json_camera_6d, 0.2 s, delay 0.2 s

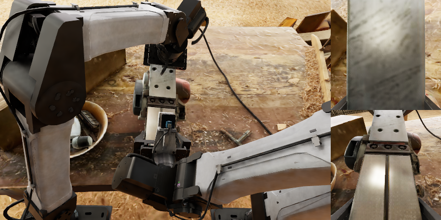R -14 69 510, -9 -50 86, 99 7 15, 86. L -9 -156 618, -17 -1 99, 98 10 17, 78. Camera 542, 2 -63 -77
{"right": {"position": [-0.014, 0.069, 0.510], "rotation": [0.129, -0.866, -0.483, 0.987, 0.066, 0.145], "gripper": 0.086}, "left": {"position": [-0.009, -0.156, 0.618], "rotation": [0.097, -0.995, 0.006, 0.981, 0.097, 0.170], "gripper": 0.078}}

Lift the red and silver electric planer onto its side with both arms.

{"right": {"position": [-0.010, 0.070, 0.512], "rotation": [0.126, -0.861, -0.493, 0.989, 0.071, 0.129], "gripper": 0.045}, "left": {"position": [-0.005, -0.155, 0.622], "rotation": [0.080, -0.997, 0.003, 0.983, 0.080, 0.164], "gripper": 0.038}}
